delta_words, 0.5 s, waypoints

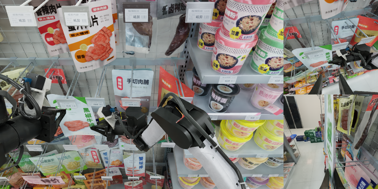R -193 606 454, -99 6 11, 11 2 99, 4. L -224 370 328, 25 46 85, 96 0 -28, 25. Camera 1908, 0 68 73, 100 0 0

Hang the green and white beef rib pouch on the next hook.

R close 4 L left 5 down 14 near 6 tipnear 5 ccw 11 tipleft 1 open 1
